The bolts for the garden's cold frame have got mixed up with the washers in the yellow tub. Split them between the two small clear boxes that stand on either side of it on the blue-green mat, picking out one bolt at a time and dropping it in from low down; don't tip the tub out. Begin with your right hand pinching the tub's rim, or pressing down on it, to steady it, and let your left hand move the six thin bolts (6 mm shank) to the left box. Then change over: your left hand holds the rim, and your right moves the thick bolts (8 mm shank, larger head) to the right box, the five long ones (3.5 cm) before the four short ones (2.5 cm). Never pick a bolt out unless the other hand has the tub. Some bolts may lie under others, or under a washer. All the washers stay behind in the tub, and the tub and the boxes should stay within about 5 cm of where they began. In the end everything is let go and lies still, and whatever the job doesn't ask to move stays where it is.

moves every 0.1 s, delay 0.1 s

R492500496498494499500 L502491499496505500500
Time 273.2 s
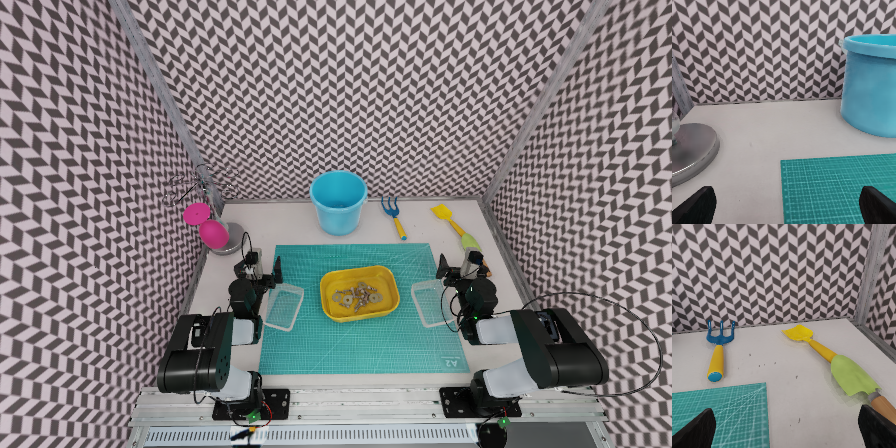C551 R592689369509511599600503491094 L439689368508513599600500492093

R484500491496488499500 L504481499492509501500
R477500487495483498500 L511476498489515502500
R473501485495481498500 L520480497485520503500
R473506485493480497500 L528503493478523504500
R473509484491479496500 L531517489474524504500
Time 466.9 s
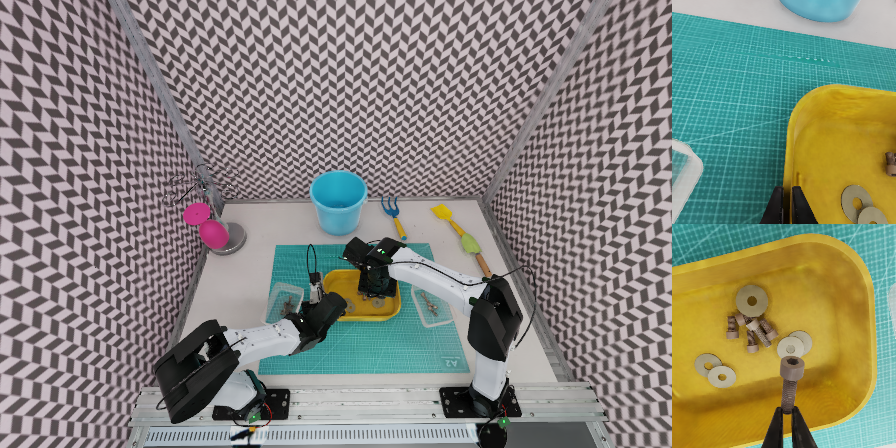C551 R528697342508599512598495480007 L487707343508562578598483504007

R540489500501494503500
R539493501501493503500
R537495502501492504500
R537495502502492504500
R537494502502491504500
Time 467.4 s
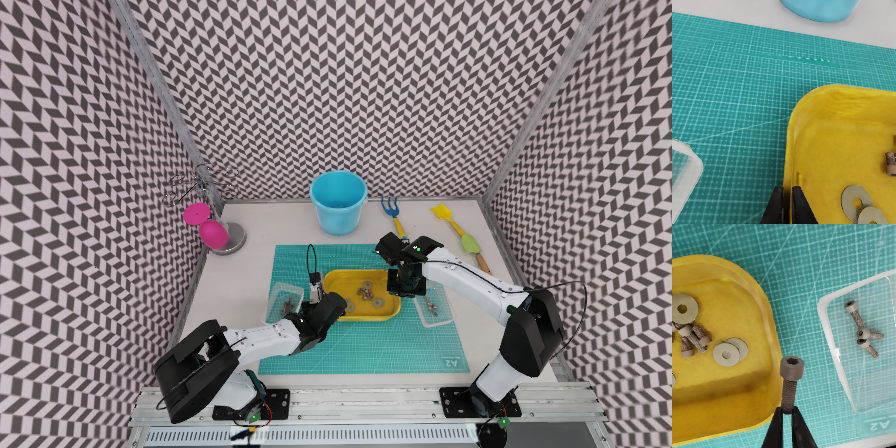C551 R548695340508599511599493484007 L487707343508562578598483504007

R537494502503491504500
R537495503503490504500
R535505503502490504500
R531514503502490504500
R527520504502490504500
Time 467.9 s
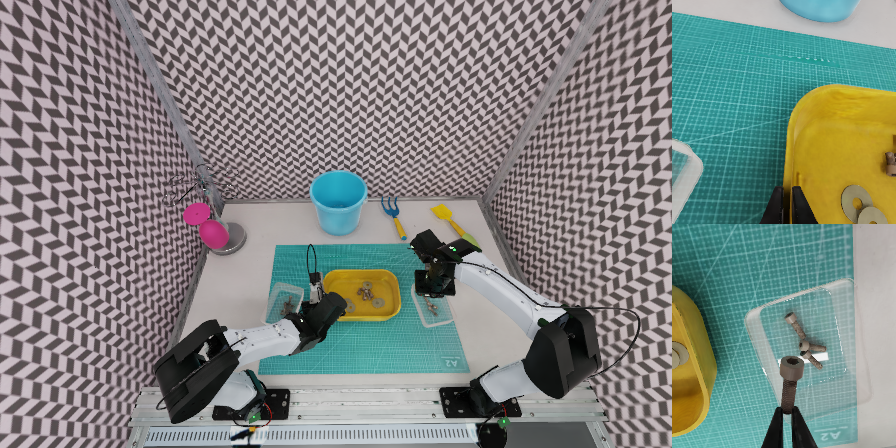C551 R566696340507599511599494491007 L487707343508562578598483504007

R514524506503490504500
R503522509505491505500
R496520511506492505500
R494517512506495505500
R494512512506496504500
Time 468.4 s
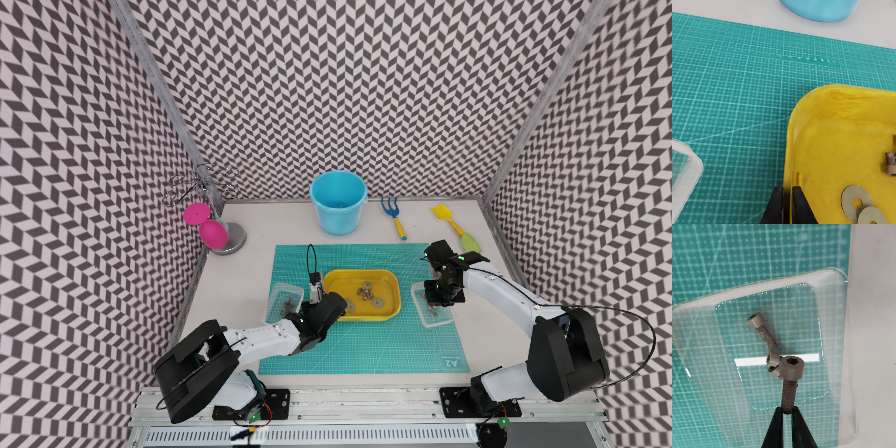C551 R573707338506599509600494500007 L487707343508562578598483504007

R495511512505498504500
R495510510504499504500
R496510509503500503500
R496510507502500503500
R496511507502500503500
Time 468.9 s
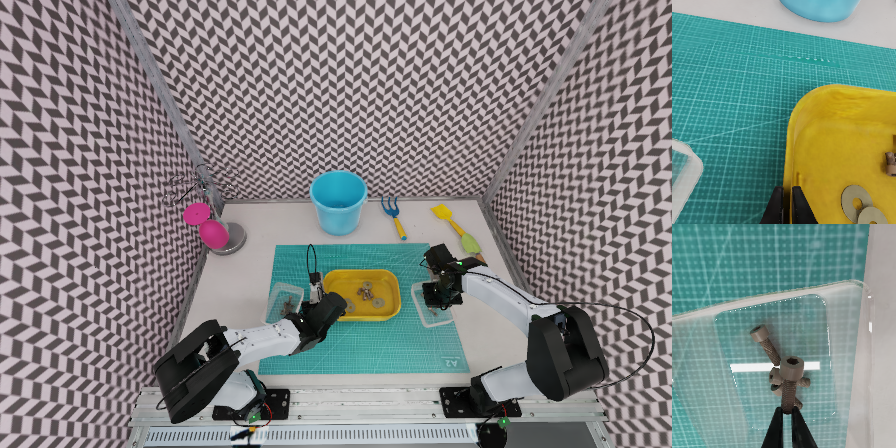C551 R572711339504599512600496502007 L487707343508562578598483504007

R496511506502500503500
R496509506502501503500
R496505507502501503500
R496503507502501503500
R496502506501501503500
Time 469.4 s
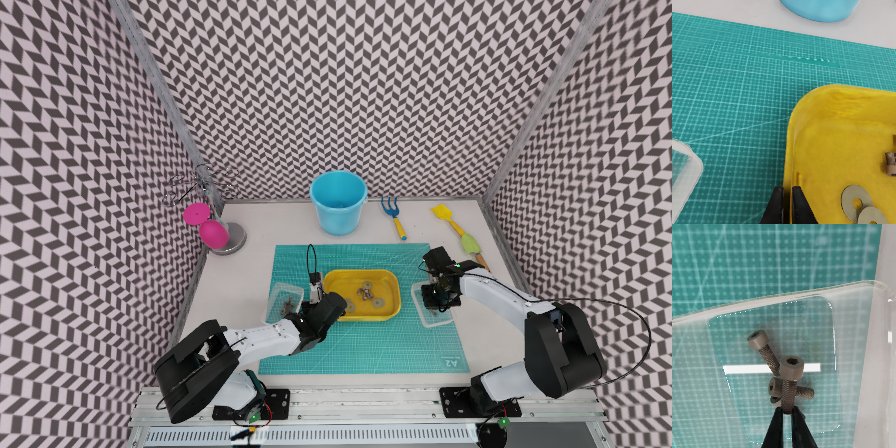C551 R572713339504599513600496503007 L487707343508562578598483504007

R497502505
R497502504
R497501505
R497501505
R496501505
R496501504
R496501504
R496501505
R496501505
R496501505
R496501505501500503514
R496501505501500503513
R497500504501501502509
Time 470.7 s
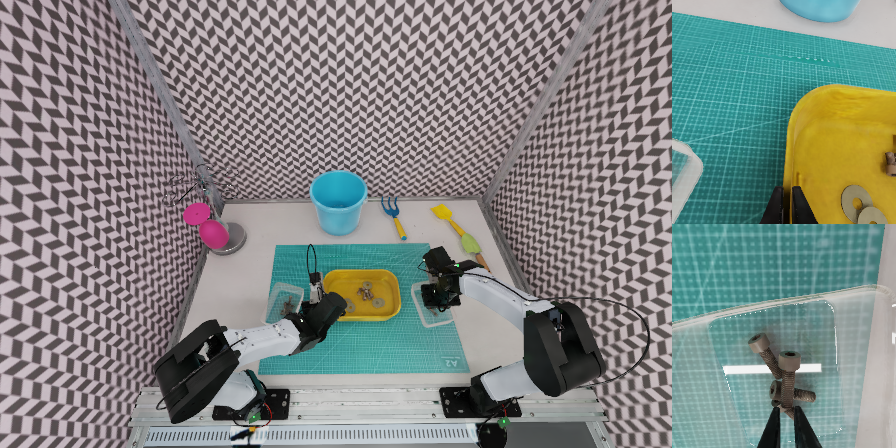C551 R572714340503599513600496503015 L487707343508562578598483504007

R498500504
R498500504
R498500504
R498482504501499502500
R498463503
R488445504501495502500
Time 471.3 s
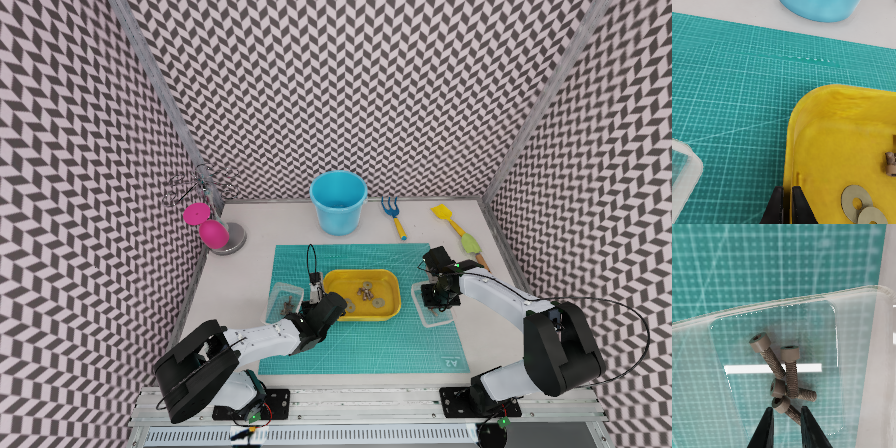C551 R572713340503599512600496503019 L487707343508562578598483504007

R479433504502492502500
R468449499500491501500
R461469493498491500500
R459486491496493500500
R459495495496495499500
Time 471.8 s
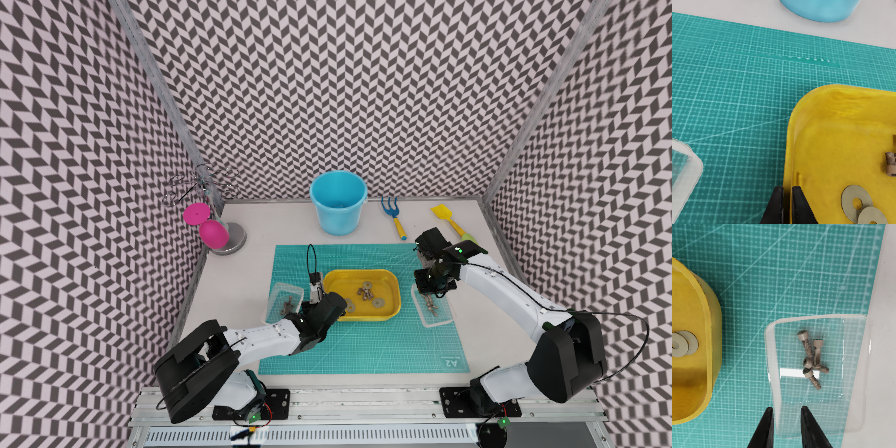C551 R561694342499599517599498514019 L487707343508562578598483504007

R458497500498496500500
R456496502500496500500
R455496504500497500495
R454496505501497500495
R455497505501497500495
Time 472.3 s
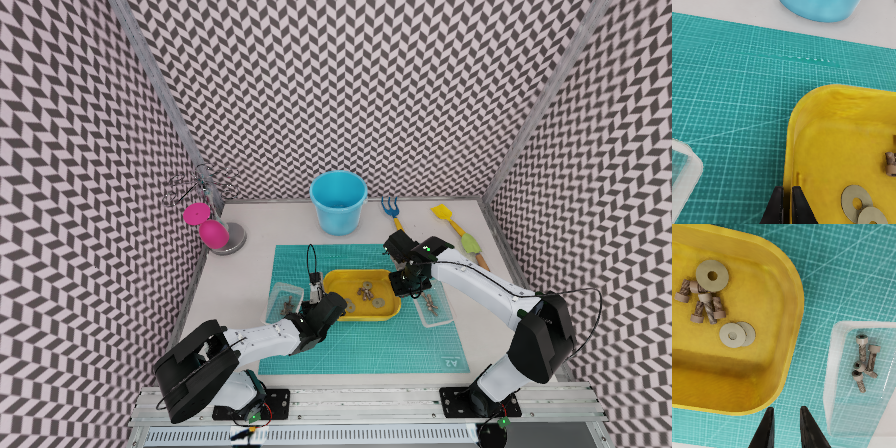C551 R543694341499599513597498525017 L487707343508562578598483504007

R459506504501496500500
R461513504501496500500
R464519505501496500500
R472524507502497501500
R480525508504499502500
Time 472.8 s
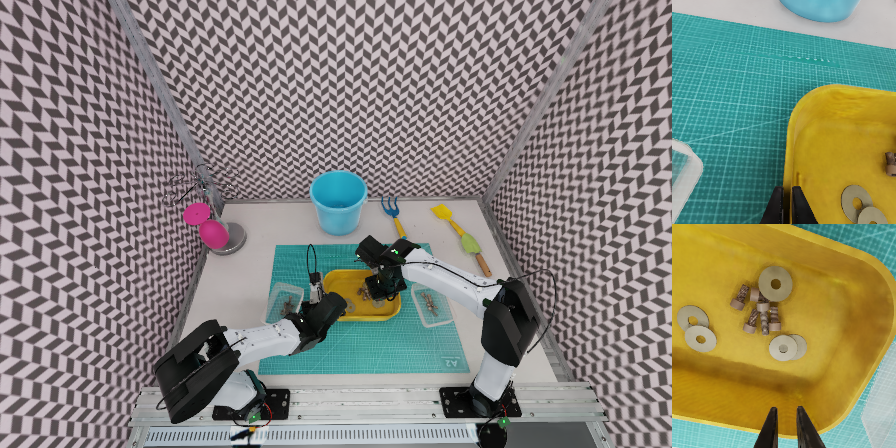C551 R528700340499599510594497533014 L487707343508562578598483504007

R487524508504500502500
R491524506503500501500
R492520505
R493517505
R494514504
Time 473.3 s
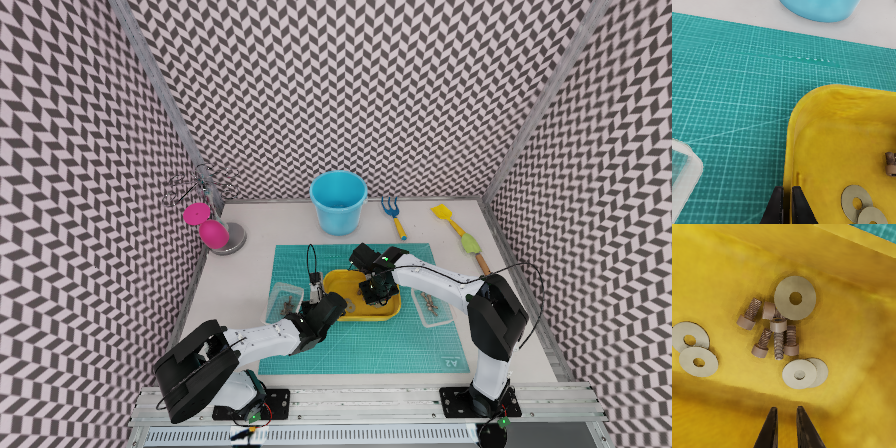C551 R525708341498599511594498534014 L487707343508562578598483504007

R495514503
R496514502
R496513502
R496513502
R496513502
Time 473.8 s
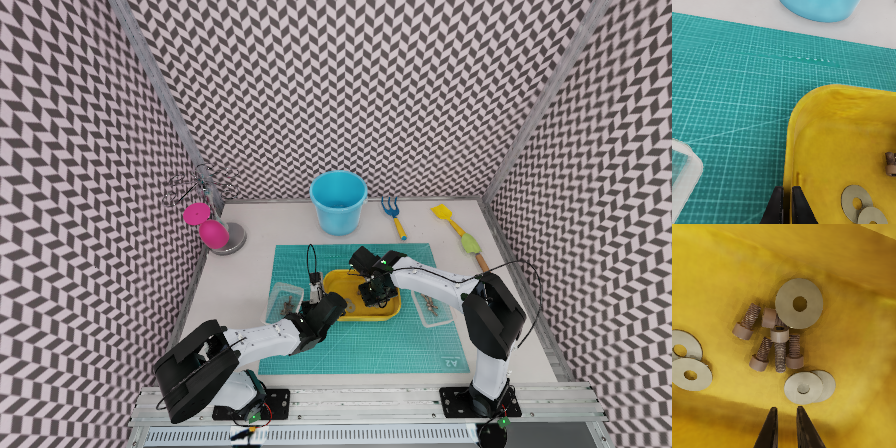C551 R525712342498599512594498534014 L487707343508562578598483504007

R497510501
R497507501
R497504502
R497504501
R497504501
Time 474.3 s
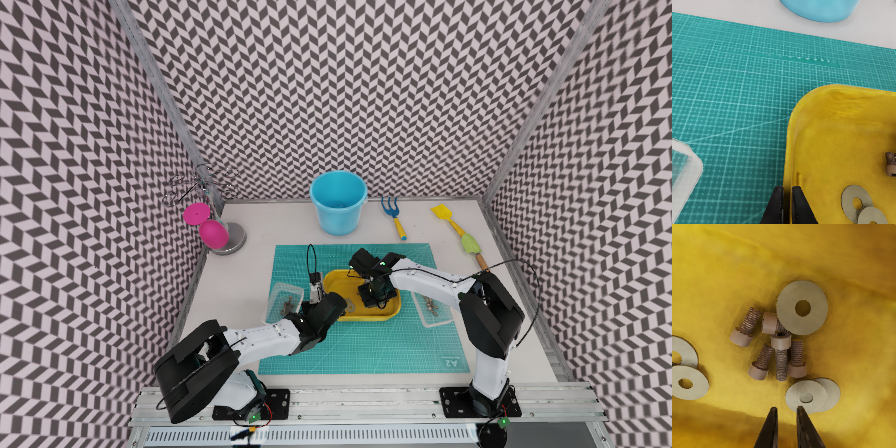C551 R524714342497599512594498534014 L487707343508562578598483504007

R497504501
R497504501
R498504501
R497504501
R498503500
R498502500
R498502500
R499502500
R499502500
R499502500
R499502500
R499502500
R499502500
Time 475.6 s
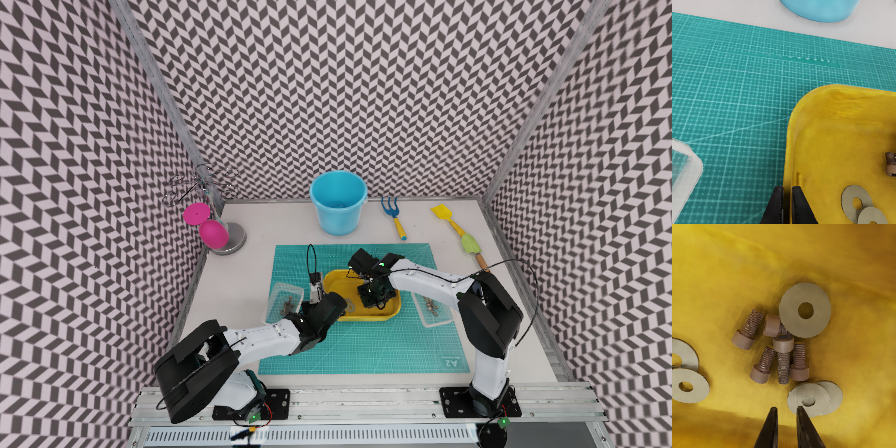C551 R524714342497599513594498534014 L487707343508562578598483504007

hold
hold
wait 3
R500503501
R499507501
R499510501
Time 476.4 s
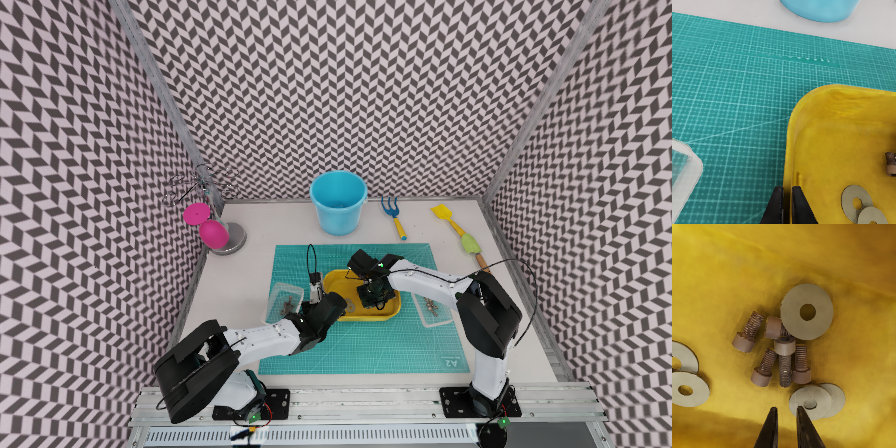C551 R524715342498599513594498534014 L487707343508562578598483504007

R499510501
R499507501
R499505502
R499503502
R499503503
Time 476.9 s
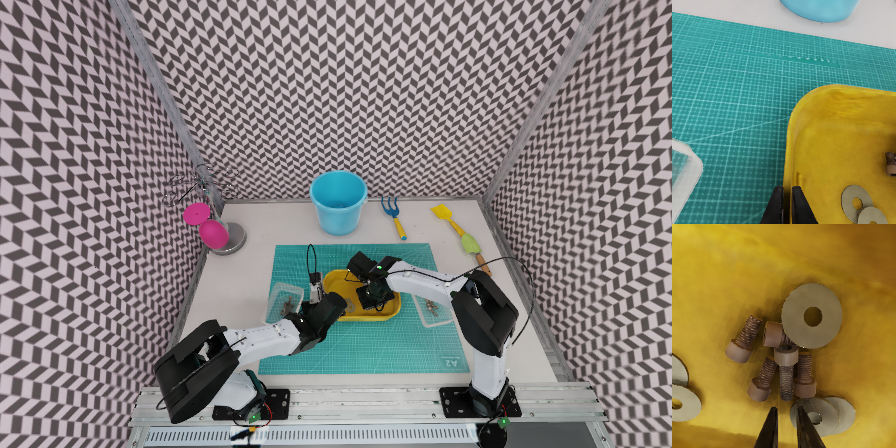C551 R524718342498599513594497534014 L487707343508562578598483504007

R498503505
R498503507
R497503510
R496503512
R497503512
R498504510
R499506507
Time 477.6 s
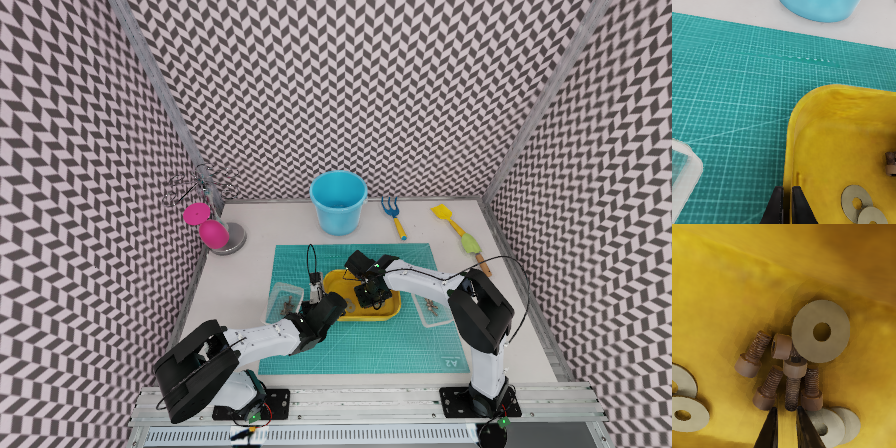C551 R522718344497599514594498534014 L487707343508562578598483504007

R501507506
R501507505
R501508505
R501508505500499500495
R501508505500499500495
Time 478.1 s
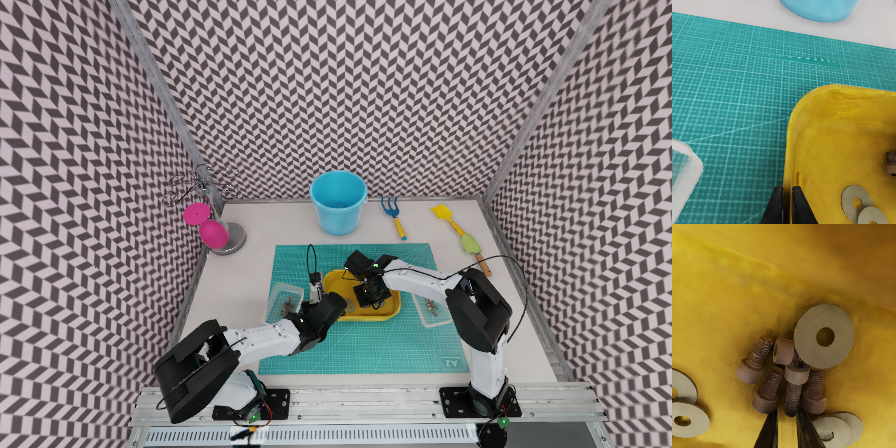C551 R521719344497599514594498534013 L487707343508562578598483504007

R502508505500499500495
R503508505500499500495
R503508504500499499495
R503508504500499499495
R504494504499500499506
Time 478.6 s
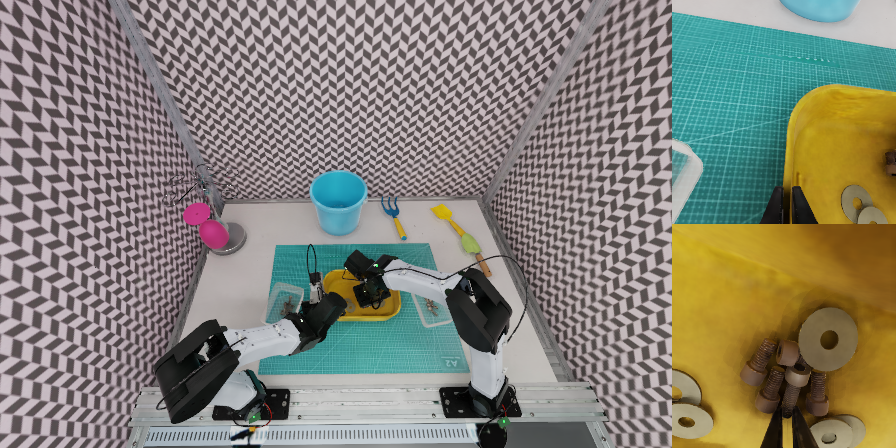C551 R521719345497599514594498534008 L487707343508562578598483504007

R503480504
R504458504499501499500
R503438505500503500500
R517430500501505500500
R534428494500506500500
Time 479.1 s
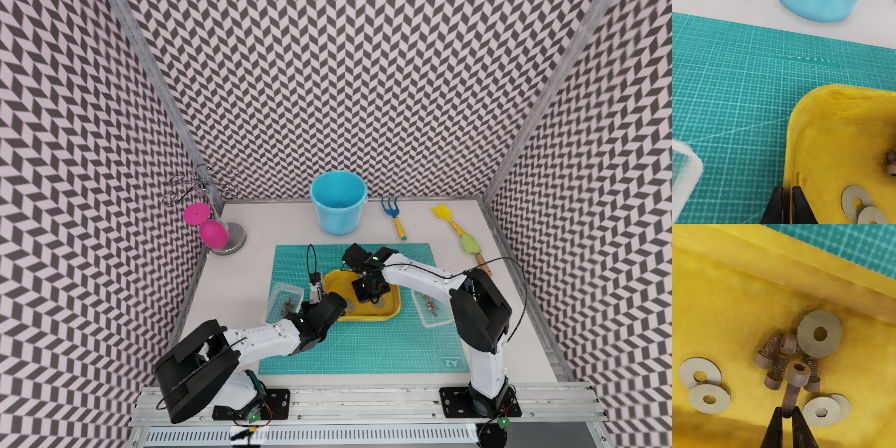C551 R520710346497599513594498534008 L487707343508562578598483504007

R534449491500505500500
R524469495500504500500
R511487497
R506494498
R505494499
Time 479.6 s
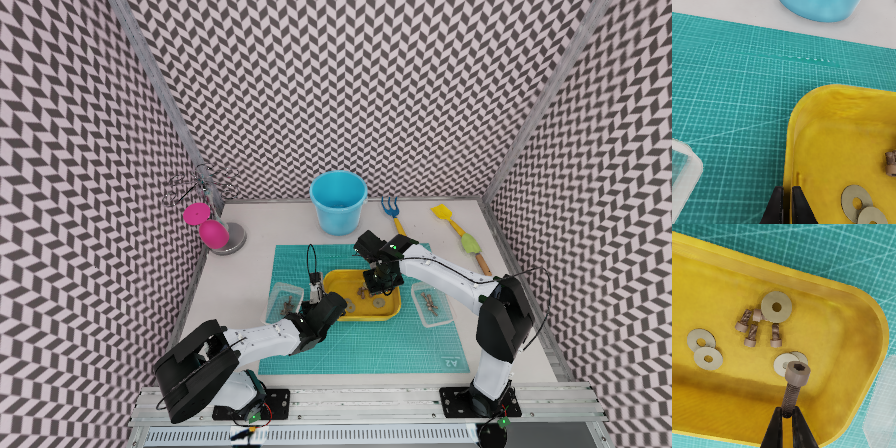C551 R528698345498599514596498529008 L487707343508562578598483504007

R505493499
R505493499
R505493499
R505493499
R505493499
R503493499
R502493499
R501493500
R501493501
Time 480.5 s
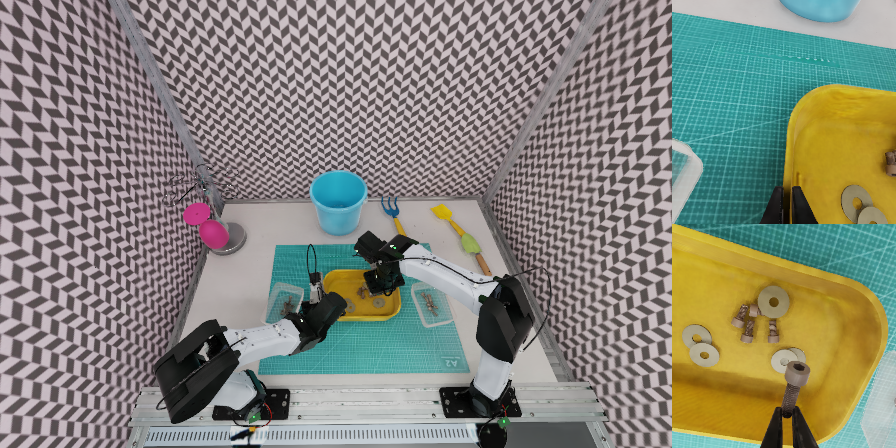C551 R528698344499599512596497529008 L487707343508562578598483504007

R500493501
R500493501
R500493501
R500493501
R500494501
R500494501
R500496501
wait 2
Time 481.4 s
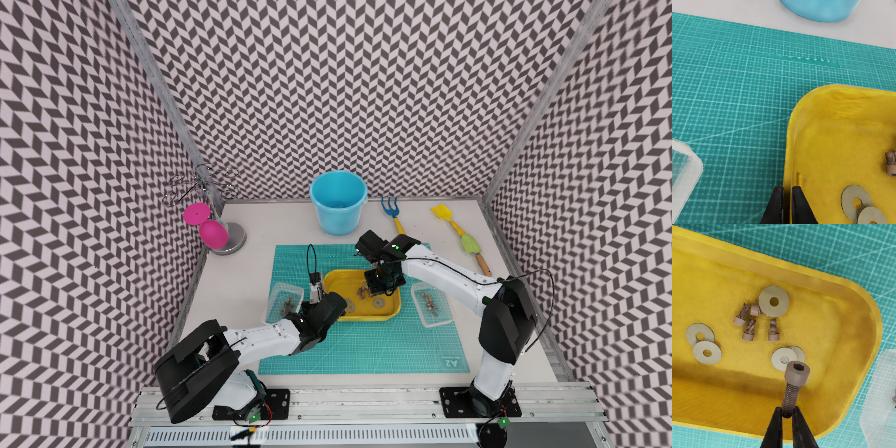C551 R529696344499599513596497529008 L487707343508562578598483504007

hold
R509493499
R519488497500502500500
R532488493500503500500
R540493490499503500500
R540500488
R539502489499501500500
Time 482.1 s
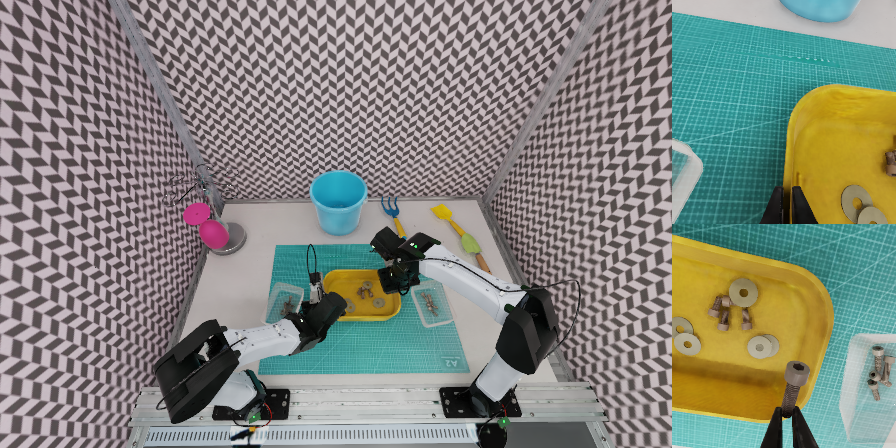C551 R539692343499599515597498523008 L487707343508562578598483504007

R538503489499500500500
R537503490499500501500
R536502492500500501500
R536504492500500502500
R535505492
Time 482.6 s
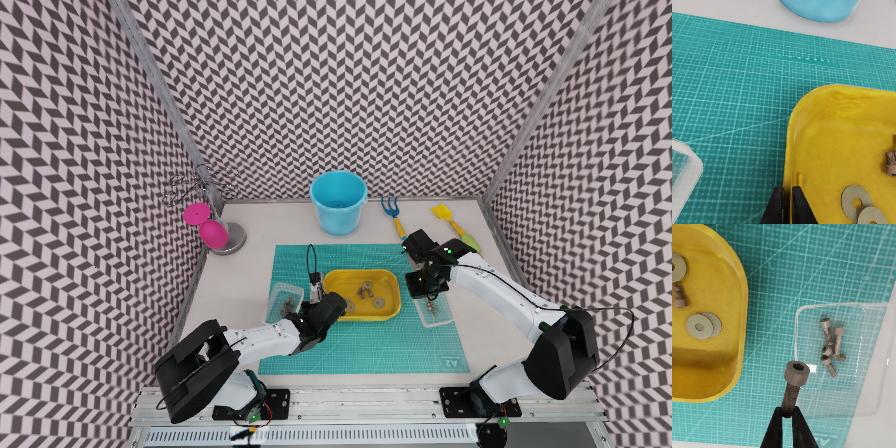C551 R558692339501599514598497517008 L487707343508562578598483504007

R531514493500499502500
R527523495500499502500
R522529496
R512531501501498502500
R502529506502498502500
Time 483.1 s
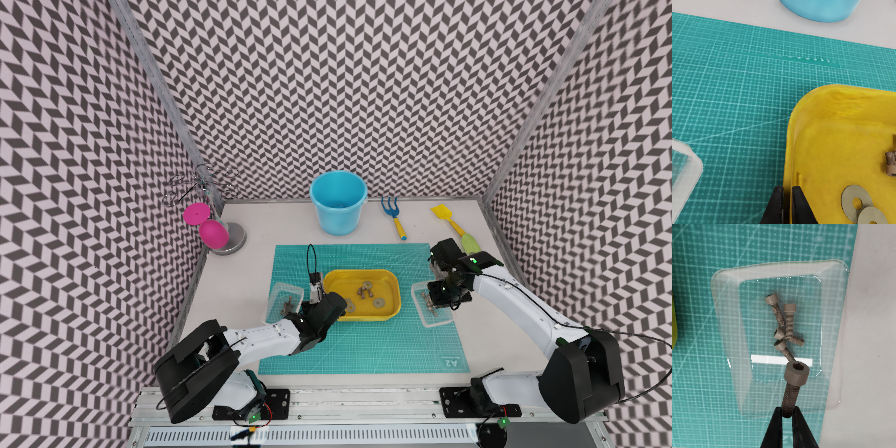C551 R573699334503599511599496513008 L487707343508562578598483504007

R495526509503498503500
R494523509503499503500
R495520508502499502500
R496519507
R496517506
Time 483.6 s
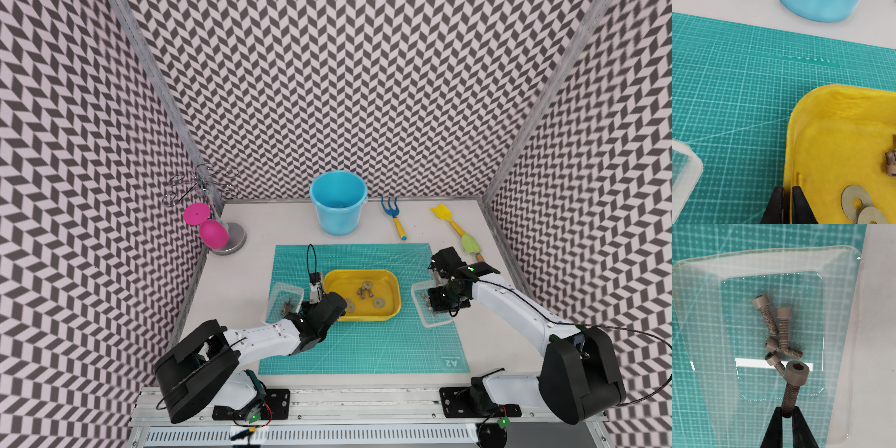C551 R574707334502599514599496513008 L487707343508562578598483504007

R496517505
R496516504
R496516503
R496517503
R496514502
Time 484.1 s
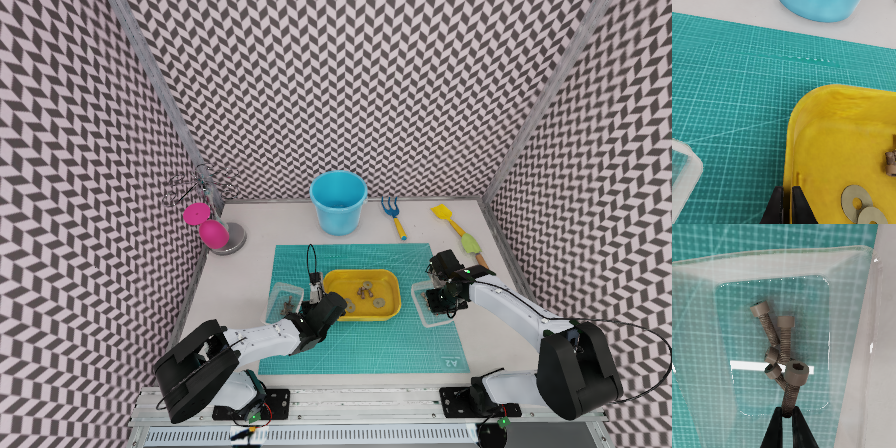C551 R574710335502599515599497513008 L487707343508562578598483504007

R496511503
R496508503
R496508502
R497508501
R497508501
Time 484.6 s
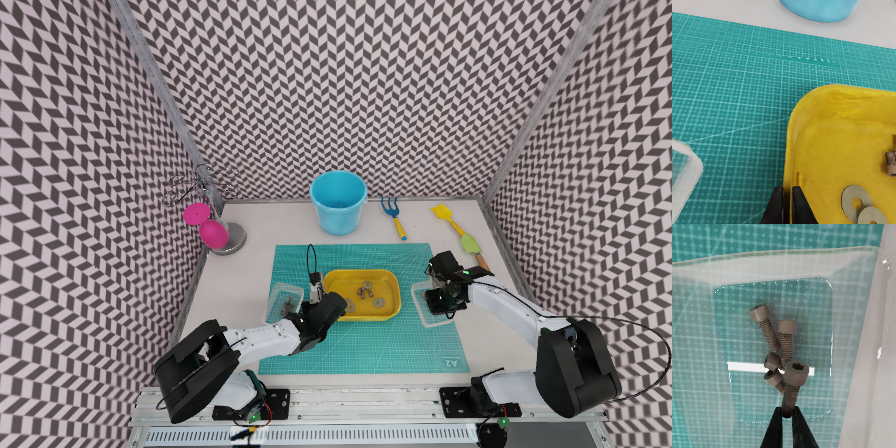C551 R574712335501599515599497513008 L487707343508562578598483504007

R497508500
R497508500
R497508500
R497508500
R497508500
R497507500
R498504500
R499501501
hold
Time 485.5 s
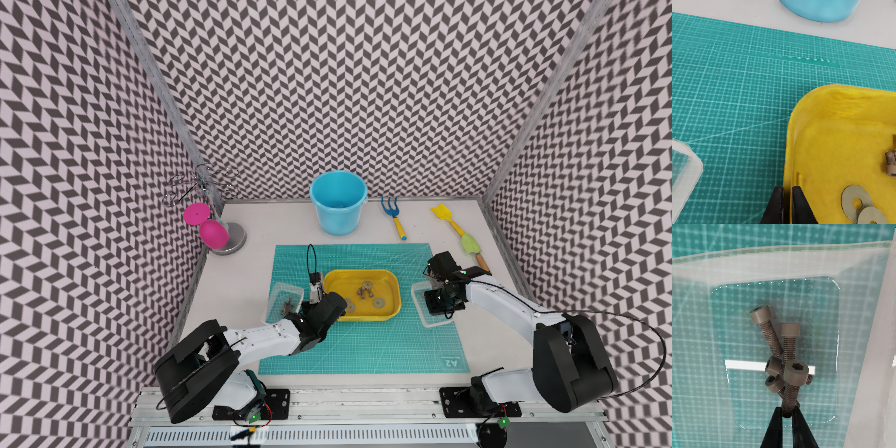C551 R573713335501599514599497513008 L487707343508562578598483504007

hold
hold
R499501500500500501515
R499501500500500501515
R500501500500500500510
hold
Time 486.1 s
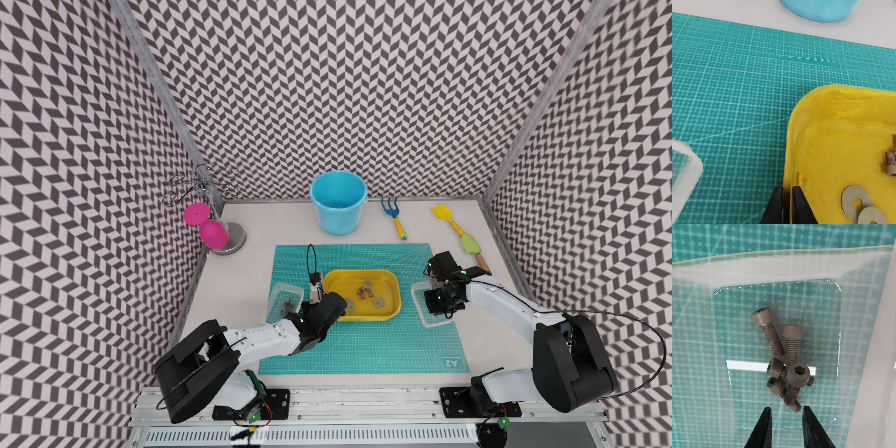C551 R573713336500599514599498513022 L487707343508562578598483504007

hold
hold
R500481499
R500462499500498500500
R490444503500497500500
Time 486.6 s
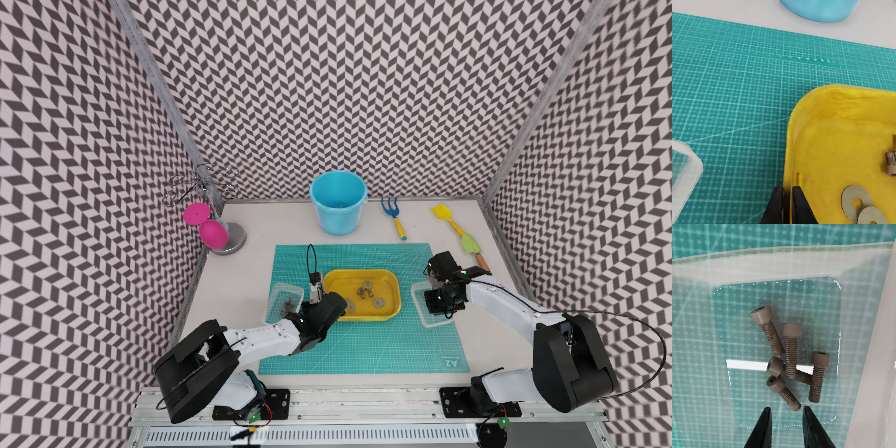C551 R573712335500599513599498513022 L487707343508562578598483504007

R480432506501495501500
R469449505500495500500
R463471500497495499500
R461490498494497498500
R475497498495500498500
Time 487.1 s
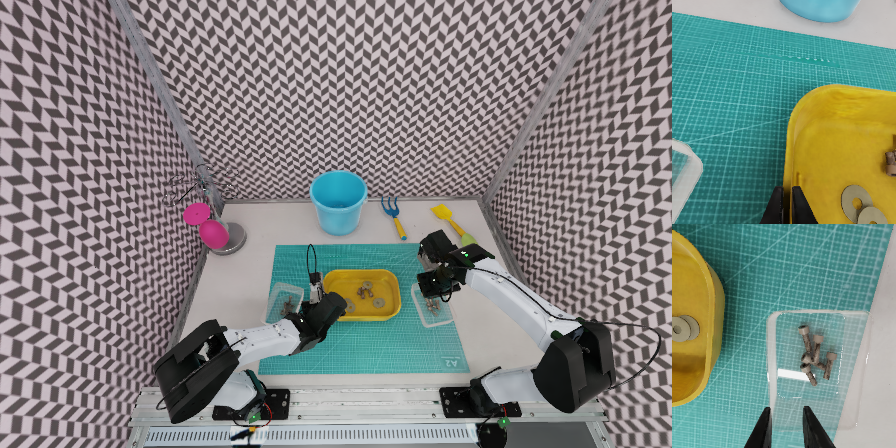C551 R562694340497599517598499522022 L487707343508562578598483504007

R474494504
R470492508500501499500
R460492512501499499500
R470494509
R472495508501500498500
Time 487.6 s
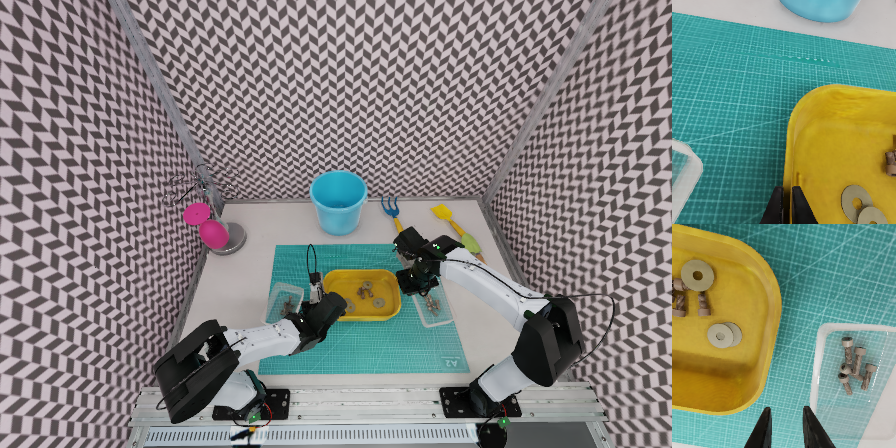C551 R548694342497599513597500526022 L487707343508562578598483504007

R469494510
R460494514502499499500
R470495509
R474503507501500498500
R473509508501500498500
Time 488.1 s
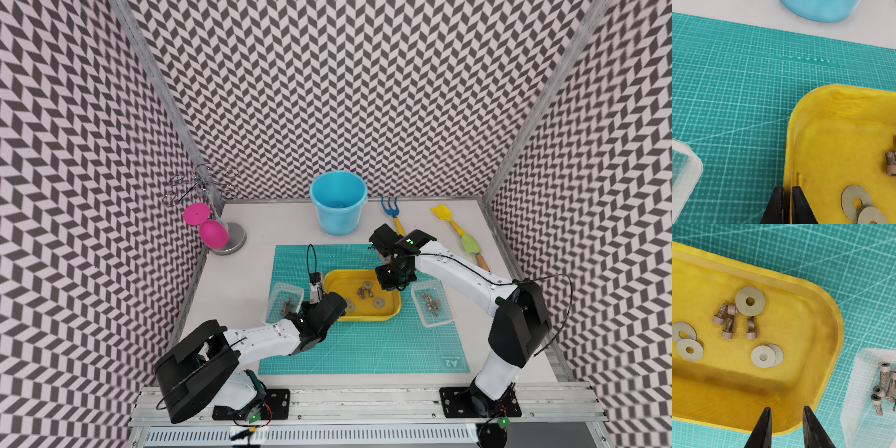C551 R535695346496599513596500529022 L487707343508562578598483504007

R465514511501499498500
R472523509
R482524508503500500500
R490523507504500500500
R494522505503500500500
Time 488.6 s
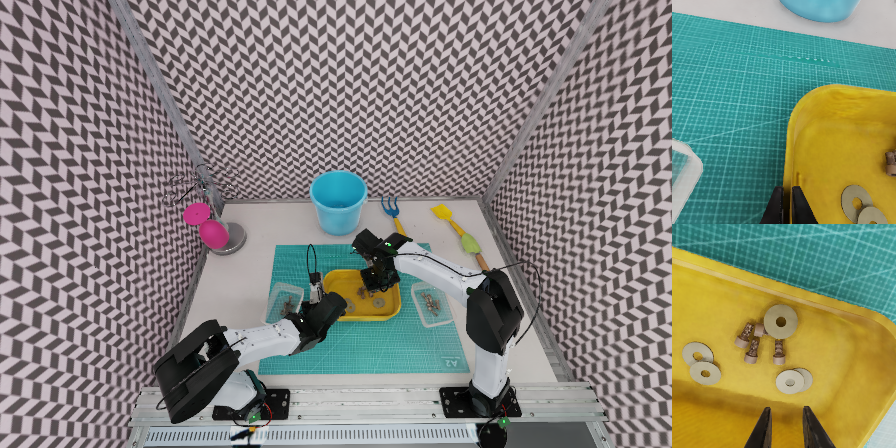C551 R526703348497599511595499531022 L487707343508562578598483504007

R494518505
R495516503
R496513503
R497513501
R497512501
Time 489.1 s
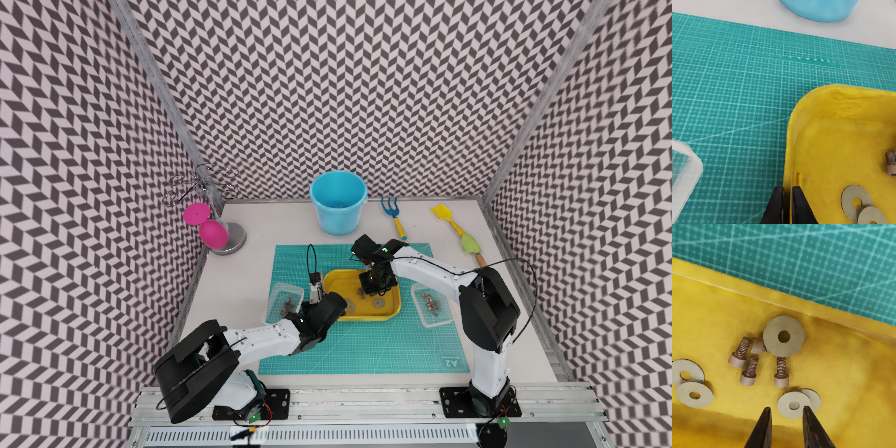C551 R525709349496599512595500531022 L487707343508562578598483504007

R498512501
R498511501
R498511500
R498509500
R499506500
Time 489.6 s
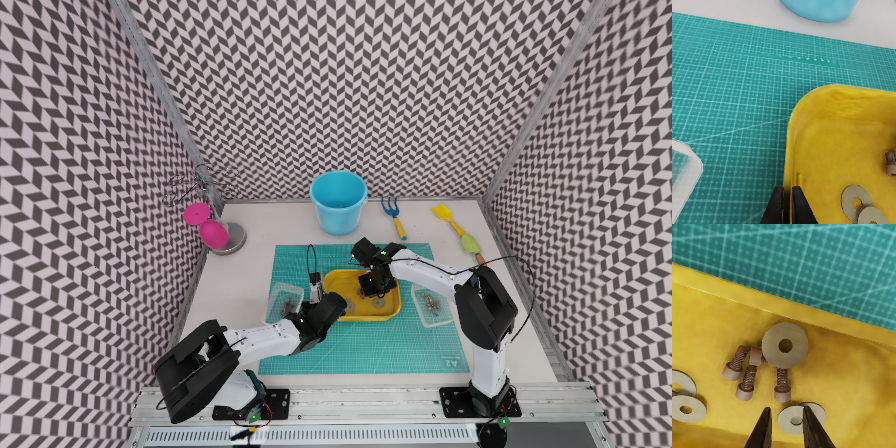C551 R525713349496599512595500531022 L487707343508562578598483504007

R499504500
R499503499
R499503499
R500503499
R500502499
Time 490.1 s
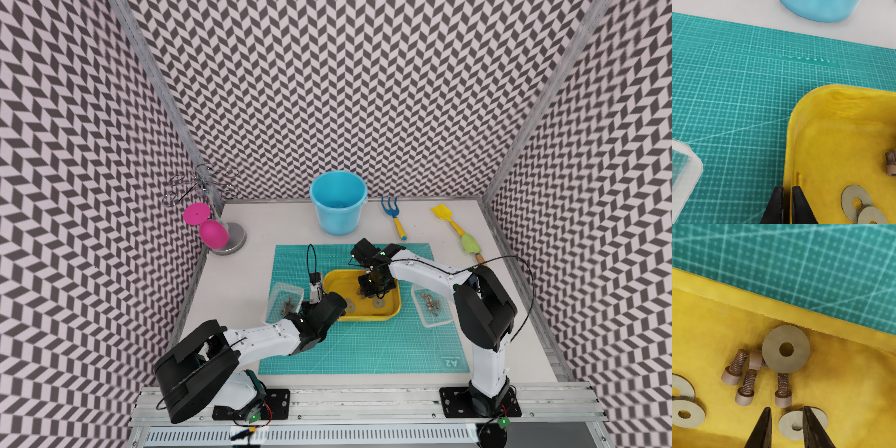C551 R525714350496599513595500531022 L487707343508562578598483504007

R500503499
R500502499
R500503499
R500503499
R500502499
R500502499
R500502499
R500503499
R500503499
R499504498
R498506497
R498507497
R498508497
R499511498
R499513499
R499515500
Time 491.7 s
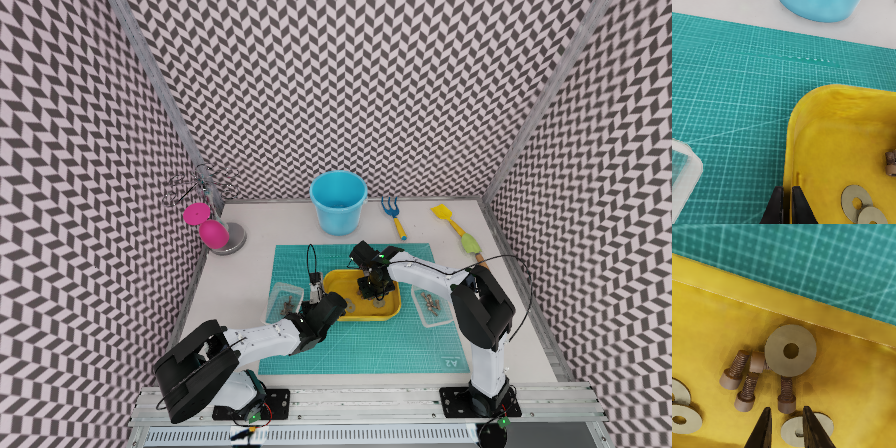C551 R524716349496599512595500532022 L487707343508562578598483504007

R498514500
R498511501
R498508501
R498508501
R498508501
R498508501501501499495
R498508501501501499495
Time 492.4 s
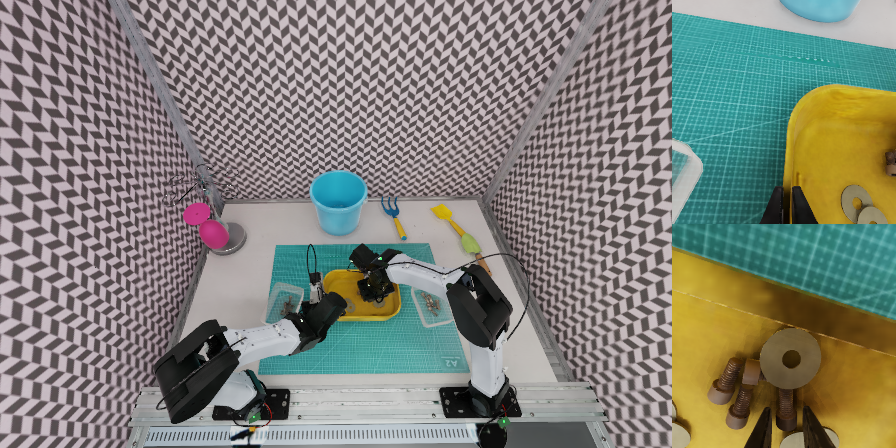C551 R524719348497599512595499532021 L487707343508562578598483504007

R499508501501501499492
R500508500501501499492
R500508500500501499493
R501508499500501499495
R501508498500501499495
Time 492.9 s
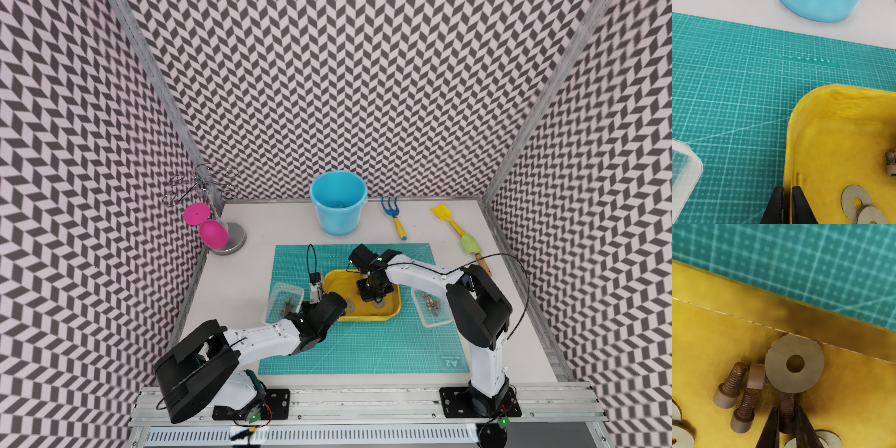C551 R524719349496599514595499532012 L487707343508562578598483504007

R501508498499500499495
R501494498499500498506
R501481498
R502460498499502498500
R501440499500503499500
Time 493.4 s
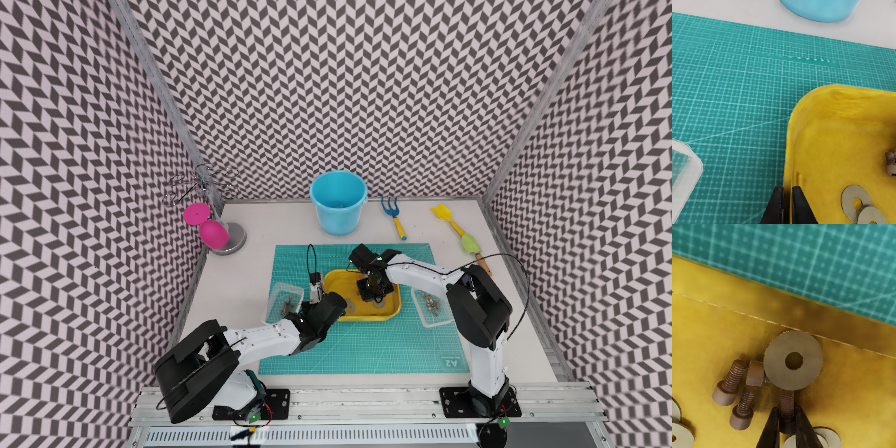C551 R524718349497599513595499531012 L487707343508562578598483504007

R512429496501504500500
R526425491501505499500
R542441485500505499500
R549458486500505499500
R554475486499505498500
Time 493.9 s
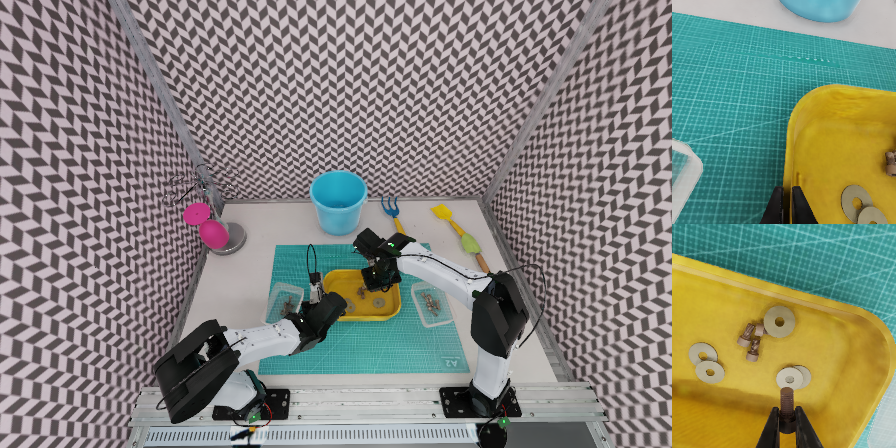C551 R528698348496599514596500528012 L487707343508562578598483504007

R554486484498503498500
R550489485499502499500
R548488486
R531487490
R529488491502499502500
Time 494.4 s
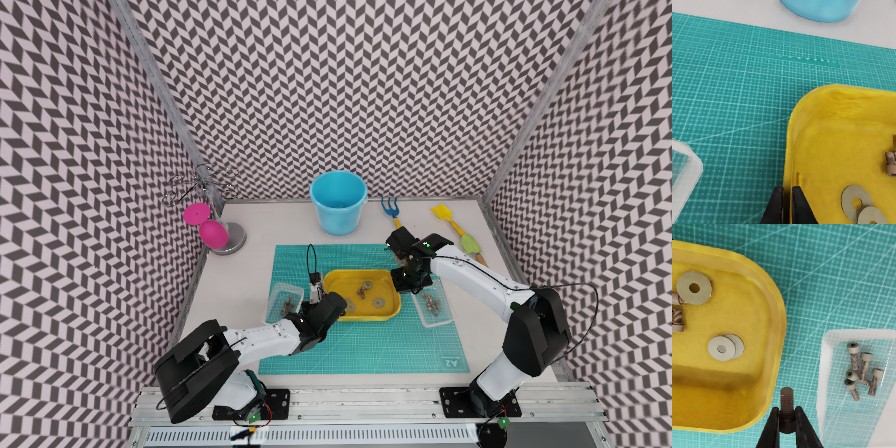C551 R549696344500599512598497520012 L487707343508562578598483504007

R532490490502500502500
R540491487
R542498490502501502500
R537506491502500502500
R531514492502500502500
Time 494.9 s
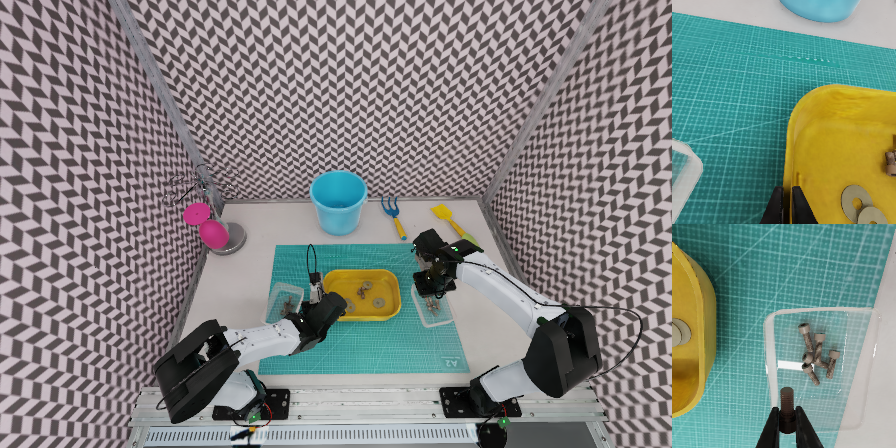C551 R565697341502599512599496517012 L487707343508562578598483504007

R519519496502499502500
R507518501504499503500
R500516504505499503500
R498512506505499503500
R498508507505500503500
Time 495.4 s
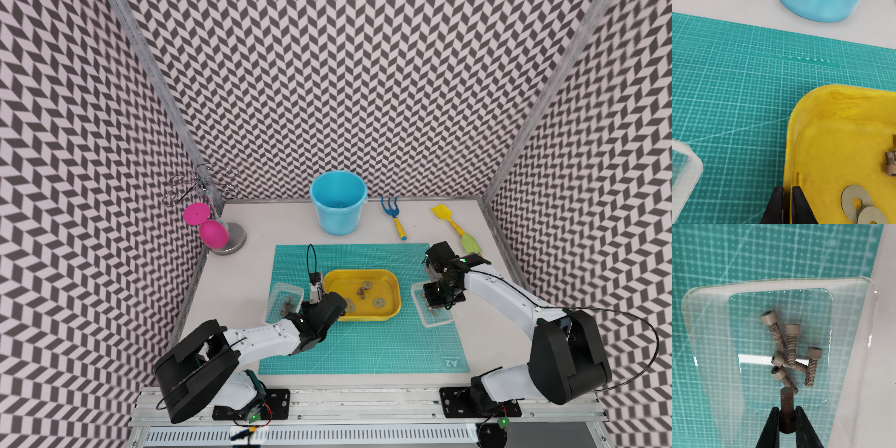C551 R572708337503599510599496515012 L487707343508562578598483504007

R498506506504500503500
R499506505503500503500
R499506503
R499506503
R498506502
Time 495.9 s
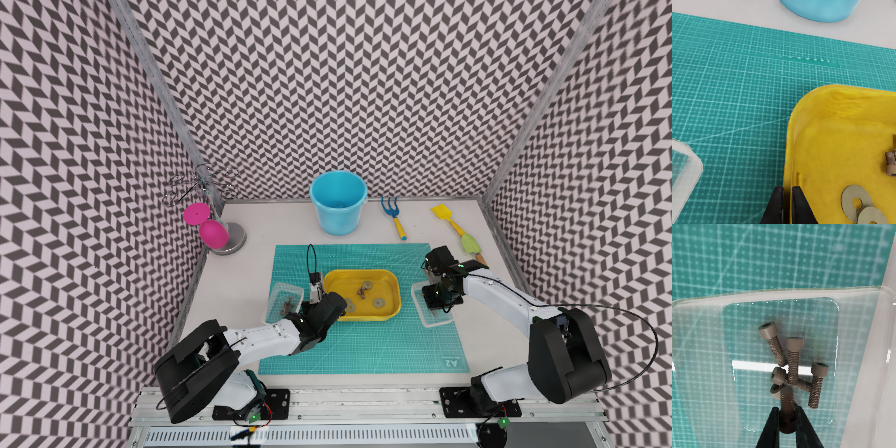C551 R572712338501599514599497515012 L487707343508562578598483504007

R499506502
R499504502
hold
R499498501
R499497501
